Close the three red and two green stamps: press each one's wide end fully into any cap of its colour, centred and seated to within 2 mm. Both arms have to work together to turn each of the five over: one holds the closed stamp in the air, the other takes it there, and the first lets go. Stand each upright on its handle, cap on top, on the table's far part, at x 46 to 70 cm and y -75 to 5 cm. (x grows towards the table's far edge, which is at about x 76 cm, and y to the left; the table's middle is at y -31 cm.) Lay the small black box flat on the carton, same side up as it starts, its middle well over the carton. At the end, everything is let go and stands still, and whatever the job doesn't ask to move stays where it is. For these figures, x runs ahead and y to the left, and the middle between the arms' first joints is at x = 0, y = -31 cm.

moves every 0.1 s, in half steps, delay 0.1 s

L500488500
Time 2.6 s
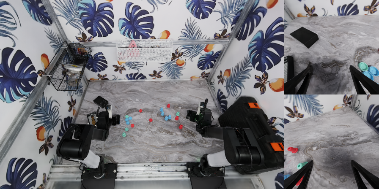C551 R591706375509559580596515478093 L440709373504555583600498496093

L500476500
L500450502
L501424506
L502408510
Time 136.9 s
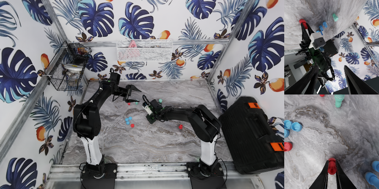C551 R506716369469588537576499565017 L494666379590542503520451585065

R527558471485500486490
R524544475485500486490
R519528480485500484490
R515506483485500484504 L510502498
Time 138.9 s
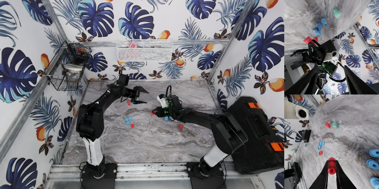C551 R514692369430560538571557541017 L506669379590544504519453586065

R507396517502516567500 L505480485506502499500
R509394517502516567490 L505480485506502499500
R511390516504516566490 L505480485506502499500
R511386518504518566504 L505480485506502497500
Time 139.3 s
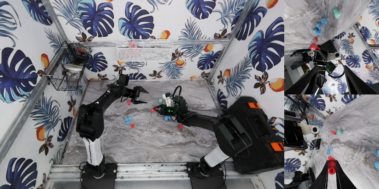C551 R516684371420542544557576531017 L506669379590544504519453586065

R513386516506518566500 L505480485506502497500
R511384518506518566500 L504482487506502497500
R511384518506518566490 L502488489506502497500
R502390522506518564490 L502490491
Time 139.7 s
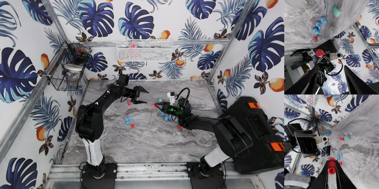C551 R517674373416520551537590525017 L506668378590544504519453586065

R492406524503520562504 L502490491
R488432523501518551500 L504486491
R483448515501514540500 L502486491
R483454515505512530490 L502488491
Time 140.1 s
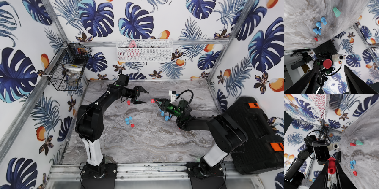C551 R515665376418501557516596521017 L506668378590544504519453586065

R481458516506510521490 L502488491
R481458516507508515504 L502488491
R483456517508506513500 L502488491
R489460516508506511500 L502488491
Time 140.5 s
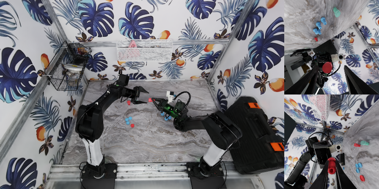C551 R512664376419497559511598519017 L506668378590544504519453586065

R488468514508504509490 L502488491
R486472513505504507490 L505490493
R484472511507504507504 L503494495
R486472511507504507500 L504498497
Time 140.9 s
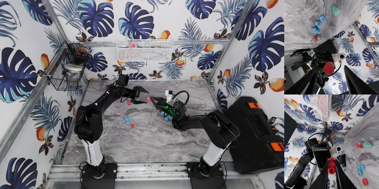C551 R509663378420495559509597520017 L506666377590543505519451585065

R492474510505504507500
R498474511505504507490
R502472510507504507490
R499472508507502507504
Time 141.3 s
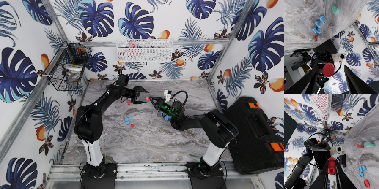C551 R508663378420495560509597520017 L506666377590543505519451585065

R499472508507502507500
R501472508507502507500
R501470508507502507490
R501470508507502507490
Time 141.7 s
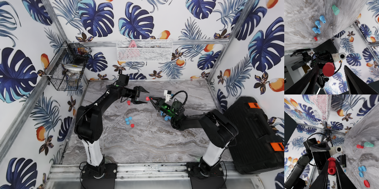C551 R508663378420495560509597520017 L507666377590543505519451585065

R501470506507502507504
R501470508507502507500
R501470508507502507500
R501470506507502507490
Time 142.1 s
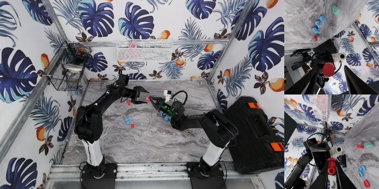C551 R508663378420495560509597520017 L507666377590543505519451585065

R501470506507502507490
R501470508507502507504
R501470508507502507500
R501470506507502507500
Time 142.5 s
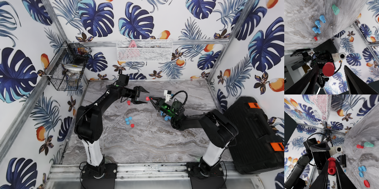C551 R508663378420495560509597520017 L507666377590543505519451585065

R501470508507502507490
R501470506507502507490
R501470506507502507504
R501470508507502507500
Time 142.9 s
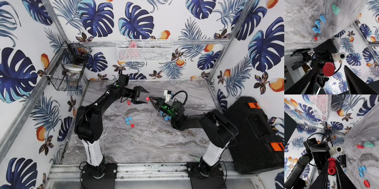C551 R508663378420495560509597520017 L507666377590543505519451585065

R501470508507502507500
R501470508507502507490
R501470506507502507490
R501470508507502507504
